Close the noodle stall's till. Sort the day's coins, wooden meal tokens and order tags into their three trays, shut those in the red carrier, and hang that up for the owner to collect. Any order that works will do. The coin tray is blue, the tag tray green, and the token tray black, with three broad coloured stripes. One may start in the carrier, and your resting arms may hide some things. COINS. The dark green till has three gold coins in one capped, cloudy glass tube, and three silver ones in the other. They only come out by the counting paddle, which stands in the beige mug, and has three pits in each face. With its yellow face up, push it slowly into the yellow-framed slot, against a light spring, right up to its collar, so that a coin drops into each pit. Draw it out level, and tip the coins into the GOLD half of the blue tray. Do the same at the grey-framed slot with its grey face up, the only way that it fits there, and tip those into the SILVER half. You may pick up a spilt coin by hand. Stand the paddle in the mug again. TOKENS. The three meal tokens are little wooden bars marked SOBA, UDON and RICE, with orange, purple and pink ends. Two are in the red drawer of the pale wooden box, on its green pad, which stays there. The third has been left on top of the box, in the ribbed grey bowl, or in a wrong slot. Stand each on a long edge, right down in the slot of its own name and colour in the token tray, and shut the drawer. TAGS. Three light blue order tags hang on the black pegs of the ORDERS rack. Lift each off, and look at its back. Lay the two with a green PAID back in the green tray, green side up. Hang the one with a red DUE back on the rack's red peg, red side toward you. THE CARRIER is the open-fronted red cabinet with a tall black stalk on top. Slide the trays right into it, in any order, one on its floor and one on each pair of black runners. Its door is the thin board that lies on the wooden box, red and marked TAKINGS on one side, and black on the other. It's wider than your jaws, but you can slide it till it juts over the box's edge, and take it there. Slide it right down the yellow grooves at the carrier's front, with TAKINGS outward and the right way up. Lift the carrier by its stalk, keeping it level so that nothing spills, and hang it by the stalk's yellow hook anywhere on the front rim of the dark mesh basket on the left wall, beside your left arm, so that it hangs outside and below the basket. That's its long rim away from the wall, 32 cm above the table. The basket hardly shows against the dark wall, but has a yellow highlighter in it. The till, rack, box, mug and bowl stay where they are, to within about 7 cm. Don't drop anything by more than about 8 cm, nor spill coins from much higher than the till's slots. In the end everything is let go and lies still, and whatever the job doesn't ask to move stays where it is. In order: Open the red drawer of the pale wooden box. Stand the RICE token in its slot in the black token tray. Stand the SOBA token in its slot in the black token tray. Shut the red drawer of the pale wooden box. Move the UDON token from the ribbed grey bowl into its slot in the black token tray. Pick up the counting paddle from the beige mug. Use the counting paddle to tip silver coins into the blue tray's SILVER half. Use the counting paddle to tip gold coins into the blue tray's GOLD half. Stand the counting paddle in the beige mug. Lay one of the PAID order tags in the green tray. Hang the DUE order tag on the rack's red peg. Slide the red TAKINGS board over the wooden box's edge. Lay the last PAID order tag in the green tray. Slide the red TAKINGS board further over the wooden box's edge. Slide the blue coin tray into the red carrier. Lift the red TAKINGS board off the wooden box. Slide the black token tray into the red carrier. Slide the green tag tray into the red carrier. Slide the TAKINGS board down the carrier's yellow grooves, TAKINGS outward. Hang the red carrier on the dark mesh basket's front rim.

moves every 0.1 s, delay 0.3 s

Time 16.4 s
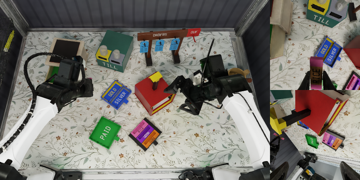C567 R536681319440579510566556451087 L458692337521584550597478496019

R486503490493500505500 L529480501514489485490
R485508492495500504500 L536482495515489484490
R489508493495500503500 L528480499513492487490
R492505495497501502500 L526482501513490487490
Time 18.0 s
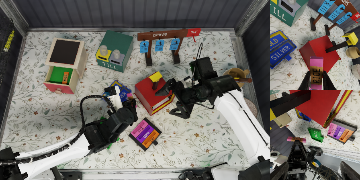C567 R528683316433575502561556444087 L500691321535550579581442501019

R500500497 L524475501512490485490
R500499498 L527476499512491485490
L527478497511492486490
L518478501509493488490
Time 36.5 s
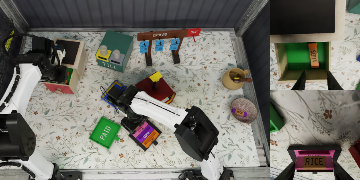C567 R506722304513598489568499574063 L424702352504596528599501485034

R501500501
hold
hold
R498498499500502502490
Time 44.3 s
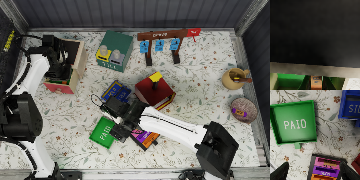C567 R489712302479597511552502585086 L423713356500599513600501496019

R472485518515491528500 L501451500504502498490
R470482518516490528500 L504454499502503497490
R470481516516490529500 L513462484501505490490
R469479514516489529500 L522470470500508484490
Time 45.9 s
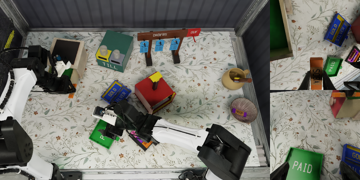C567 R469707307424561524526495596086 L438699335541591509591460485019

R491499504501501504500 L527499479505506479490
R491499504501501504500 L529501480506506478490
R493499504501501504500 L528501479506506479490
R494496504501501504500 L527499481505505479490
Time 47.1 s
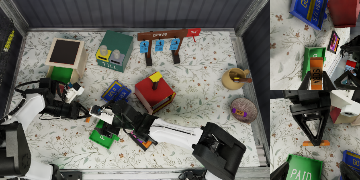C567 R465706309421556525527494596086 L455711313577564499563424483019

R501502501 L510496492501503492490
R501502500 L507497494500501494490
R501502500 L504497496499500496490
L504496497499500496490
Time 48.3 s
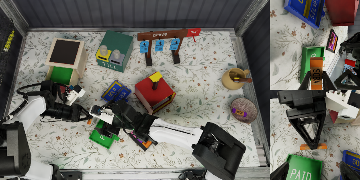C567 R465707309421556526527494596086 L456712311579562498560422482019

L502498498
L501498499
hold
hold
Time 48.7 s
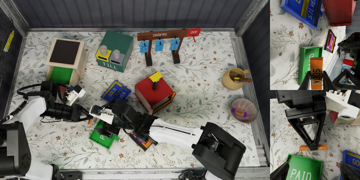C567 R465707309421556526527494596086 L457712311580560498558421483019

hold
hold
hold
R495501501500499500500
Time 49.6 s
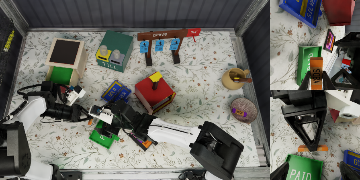C567 R464709309422557525527495596086 L457711310581559497558420484019

R489499501
R489499502501499502500
R490497502
R490496502501499503500
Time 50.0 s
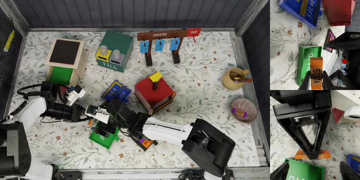C567 R461711310422558524526495596086 L457711310581559497558420484019

R489496502501499503500
R489497502501498503500
R490495502501499503500
R492493502502499504500
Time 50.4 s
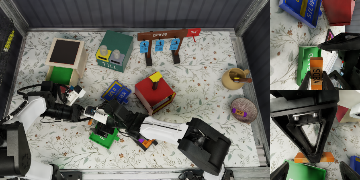C567 R459713310423559523525495597086 L457711310581559498558420484019

R493490502502499504500
R494490502502499504500
R494491502501499504500
R494491502501499504500
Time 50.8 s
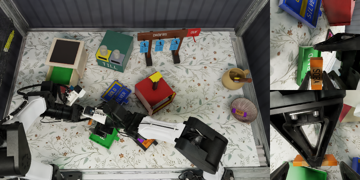C567 R458715310423560523525495597086 L457711310581559498558420484019

R495492502501499503500
R496494501
R498497500
hold
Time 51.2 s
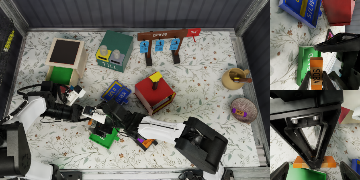C567 R457713310422558523525495597086 L457711310581559498558420484019

hold
hold
hold
R501501501500500500467
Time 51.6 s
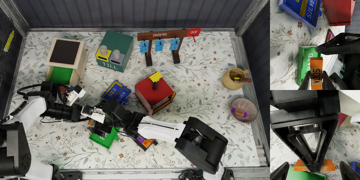C567 R457712310421557523524495597086 L457711310581559498558420484019

R501501500500500500467
R501501500500500500483
R500501499500500500491
R500501499500500500491
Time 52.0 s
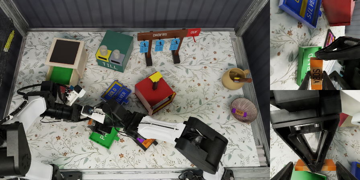C567 R457712310421557522524495597067 L457711310581559498558420484019

R500501500500500500491
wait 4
L500500500501500500516
L500500500501500500516
L500500500501500500512
hold
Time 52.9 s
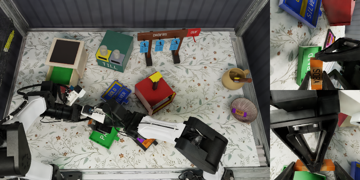C567 R457712311421557523524495597063 L457711310581559497558420484020

hold
hold
hold
hold
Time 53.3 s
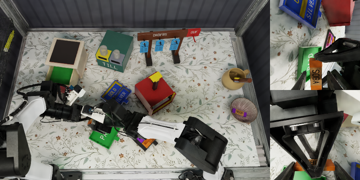C567 R456712311421556523524495597063 L457711310581559498558420483033

L492498501
L483495503498499501500
L472487504501499505500
L464482504504498507500
L473487498502500506500
R511502497498502497490 L477496496503499510500
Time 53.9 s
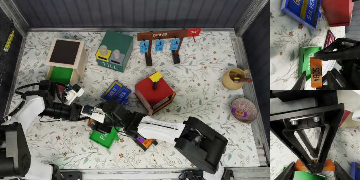C567 R456712311421556523524495597063 L454710312580560500559421482033

R521504494497504494490 L479505498505497515500
R535505490495508491490 L477508502507496518500
R544499488494511490490 L475509505508494519500
R538490492495511493490 L477510507506494516500
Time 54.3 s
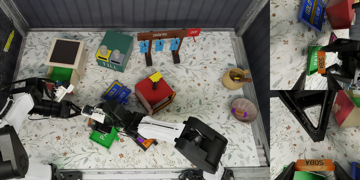C567 R457713310421557522524495597063 L446706314575566506565427479033

R538490493495512492490 L477510508506494515500
R542495492494513490490 L477510510506493515500
R549501489493514488490 L476509510507493515500
R552502490492515488490 L475507512508492515500
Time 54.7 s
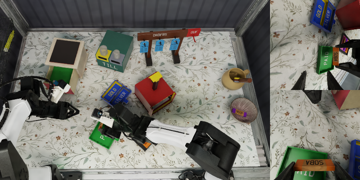C567 R468715306429566524530498595063 L441707315563576515577442474033

R553502493493516488490 L474506513508492515500
R554502494492516487490 L473505514508492515500
R555503493492516487490 L471504516508491515500
R556503492492516486490 L470504516509490515500
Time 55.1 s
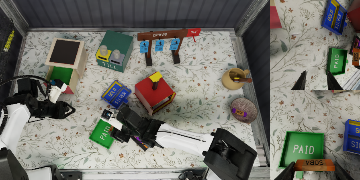C567 R480715303438574527540500592063 L435708317551582524585455473033

R557505489492516486490 L470503517509490515500
R558505487492516485490 L470502518509490515500
R559506486492516485490 L469500520510489515500
R557505486492515485490 L468500520510489515500
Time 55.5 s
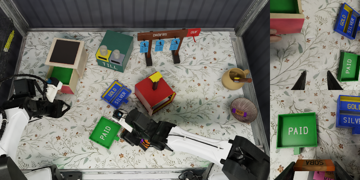C567 R494715300450582528551502586063 L429709321538586534592469475033

R554507487492514486490 L470500519510490514500
R549508488493513487490 L473499519509491513500
R543508489494511489490 L477500517508492511500
R534506491496509491490 L481499514507494509500
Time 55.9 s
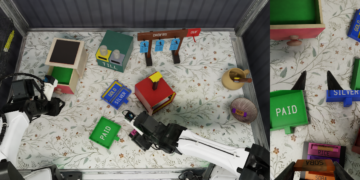C567 R508716296464589527562502579063 L422709325523587544597484480033

R522507495498506494490 L486500511506495507500
R514509498499504496490 L489500510505497505500
R509510499500503497490 L492500508504497504500
R506510501501503498490 L493500508504498504500
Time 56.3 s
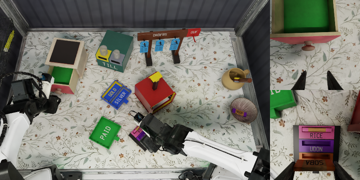C567 R517719293473593524568501574063 L418709329513586550598495483033

R504510502501503498490 L494501507503498503500
R502509501501502499490 L494501505503498503500
R500508501501501499490 L495501505502498502500
R500507501 L495501504502498502500
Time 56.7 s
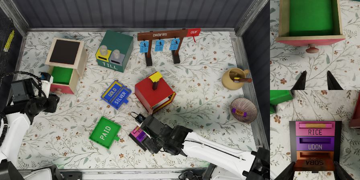C567 R519721292475594523568500573063 L416709330510585552599498485033

R501505501 L496501504
R503503500 L497501503
R504502499 L498501502
R505502498
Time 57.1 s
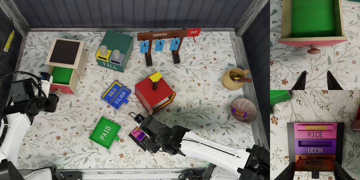C567 R518724293475594523568500573063 L415709331508584553599499485033

R505502498
R505502498
R505501499
R504501500
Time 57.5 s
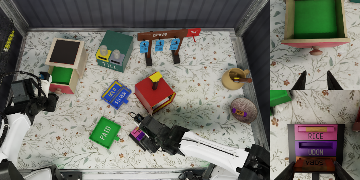C567 R517724293474594524568500573063 L415709332507583555599501486033

R504500500
R503499499
R502499499
hold
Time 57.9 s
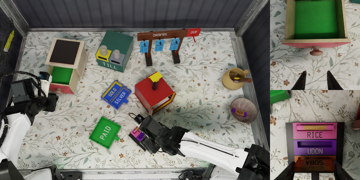C567 R518724293476594524569499572063 L415709332507583555599501487033

hold
hold
hold
hold
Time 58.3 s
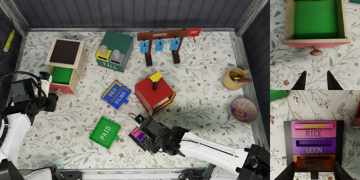C567 R519725293477594524569499572063 L415709332507583555599501487033

hold
hold
hold
R497503499501498500490
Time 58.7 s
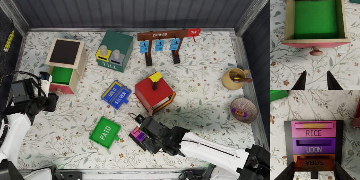C567 R519724293477594524569499572063 L415709332507583555599501487033

R495507498501496500490
R495507499501496500490
R496509500501497499490
R497511501501497499490
R498511500501497499490
R500511500500498498490
R500511500
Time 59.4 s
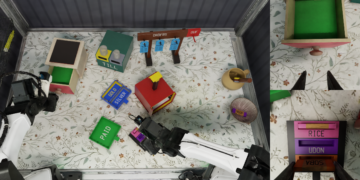C567 R518725292476594524568499573063 L415709332507583555599501487033

R501508503500500499490
R502507505500502499490
R502507505
R501507504
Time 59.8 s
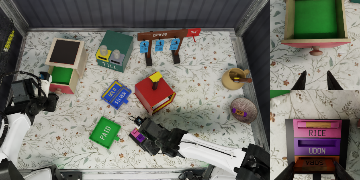C567 R518726292476594524568499573063 L415709332507583555599501487033

R501507504
R501507504
R501507504
R501507504
R501507503
R502507503
R503507501
R504507501
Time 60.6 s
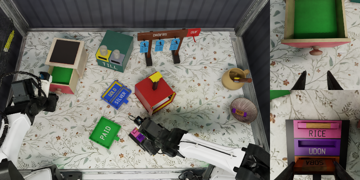C567 R518726292475594524568499573063 L415709331507584555599501487033

R504507500
R505507500
R505507500
R502497503501501499490
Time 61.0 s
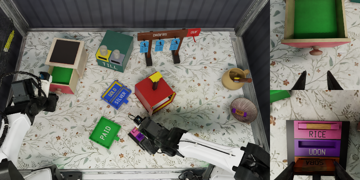C567 R517726293475594524568499573063 L415709331507584555599501487033

R500488505502503501490
R497482508503503503490
R494476510504504504490
R495482508503503504490
R495488505502502503490
R498495502
R499498501
R499499500
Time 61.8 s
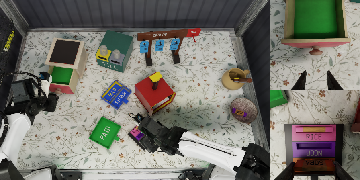C567 R517725295475593527570498571063 L415709331507584555599501487033

R501501499500501501490
R501503499
R501502497499500499490
R503502495499499498490
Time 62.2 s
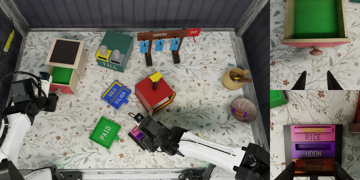C567 R517725295475593527571498571063 L415709331507584555599501487033

R502499496
R502499496
R502499497
R502499497
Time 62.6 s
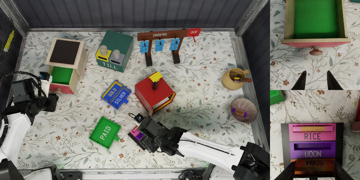C567 R517726295476593527571498571063 L415709331507584555599501487033

R502499497
R502499497
R503499497
R503499497
R502499497
R501499498
R501499498
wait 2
R497498502
R496497502
R496497502
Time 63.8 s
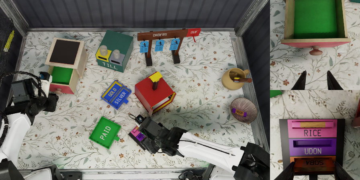C567 R519727294478594526570497571063 L415709331507584555599501487033

R497494499498499502490
R499491496496498501490
R498496497496498500490
R497501497497497500490
R500509497497498499490
R502512497497498499490
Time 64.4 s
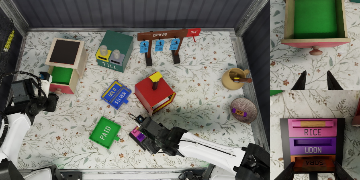C567 R519726293479595525570497571063 L415709331507584555599501487033

R503513497498498499490
R498505501500499501490
R494498505503500503490
R494498505502500503490
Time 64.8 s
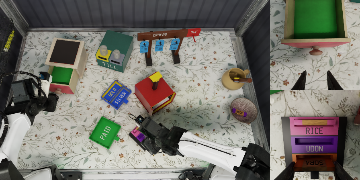C567 R519726292479595523570498571063 L415709331507584555599501487033

R494498505502500503490
R495498505502500502490
R495499504
R495499504
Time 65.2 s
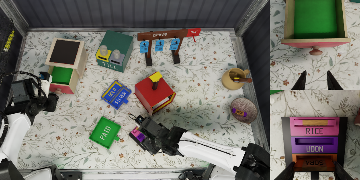C567 R519726292479595523570498571063 L415709331507584555599501487033

R495499505
R496499504
R497499503
R498500502
hold
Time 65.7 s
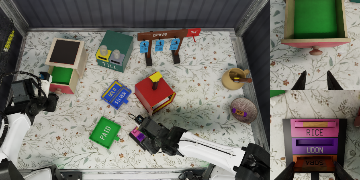C567 R519726293478595524570498571063 L415709331507584555599501487033

hold
hold
hold
R502499501501499500490
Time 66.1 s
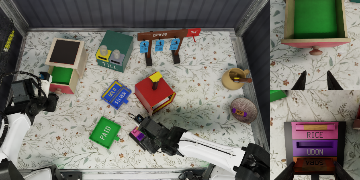C567 R518725293477594525570498571063 L415709331507584555599501487033

R503497501502499501490
R502499500501499501490
R502502499500500500490
R502502499
R503502498
R503502498
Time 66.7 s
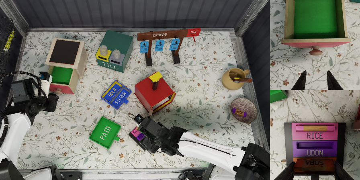C567 R518725294477594525570498572063 L415709331507584555599501487033

R503502498
R503502498
R503502498
R503502498
R503502498
R503502498
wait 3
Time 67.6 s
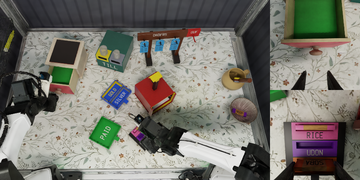C567 R518726293477594525570498572063 L415709331507584555599501487033

hold
R499503499499500501490
R498506498497501501490
R498508498497501501490
R498509498497501500490
R500511498496501499490
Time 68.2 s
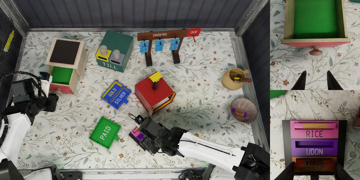C567 R519726293477594525570498572063 L415709331507584555599501487033

R501507499498501500490
R501501502500501501490
R500500502
hold
